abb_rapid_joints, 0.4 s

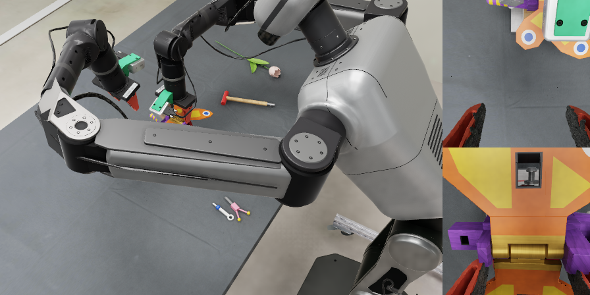R joints 33 171 -88 -7 -88 -1, 436 -14 142, -2 3 -100, 100 -8 -2, 53. L joints -49 152 -86 -13 77 30, 488 129 276, 0 -27 -96, -100 8 -3, 53. Camera -115 694 983, 34 -58 -74, -86 -50 0
T_ROB_R: MoveAbsJ [33.4,170.8,-87.7,-6.9,-88.0,-1.2], vmax, fine, tool0;
T_ROB_R: g_MoveTo 53.0;
T_ROB_L: MoveAbsJ [-48.9,151.6,-86.1,-13.3,77.3,30.3], vmax, fine, tool0;
T_ROB_L: g_MoveTo 53.5;

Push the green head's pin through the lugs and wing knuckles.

T_ROB_R: MoveAbsJ [34.8,170.7,-87.2,-5.5,-88.2,-0.8], vmax, fine, tool0;
T_ROB_R: g_MoveTo 53.9;
T_ROB_L: g_MoveTo 54.3;
